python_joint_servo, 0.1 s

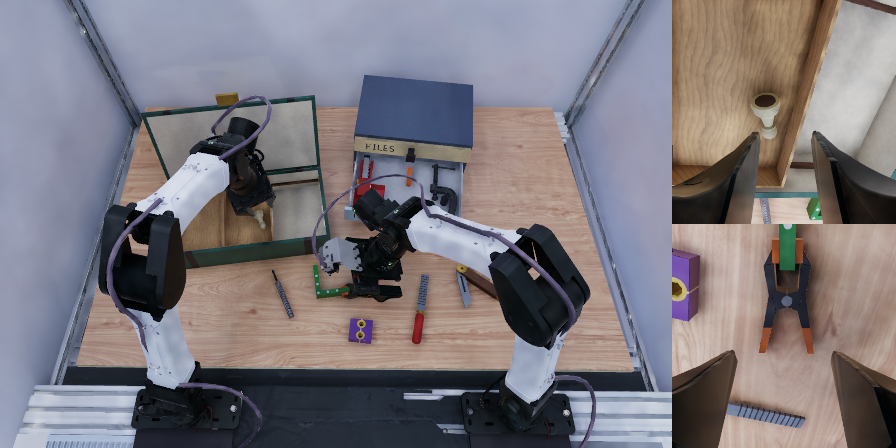R joints 42 105 71 -45 -18 -55, 249 -52 48, -6 36 -93, 99 15 -1, 71. L joints -14 107 84 -43 -4 -38, 407 200 94, 40 -2 -92, 38 -90 19, 38. Camera -176 13 974, 52 2 -85, 1 -100 -1
right.servo_j([0.727, 1.835, 1.246, -0.779, -0.315, -0.956])
right.gripper.move(0.071)
left.servo_j([-0.240, 1.874, 1.460, -0.744, -0.074, -0.656])
left.gripper.move(0.038)

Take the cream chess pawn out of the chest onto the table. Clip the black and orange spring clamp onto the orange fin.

right.servo_j([0.730, 1.835, 1.251, -0.780, -0.315, -0.960])
left.servo_j([-0.236, 1.878, 1.455, -0.721, -0.129, -0.679])
left.gripper.move(0.039)
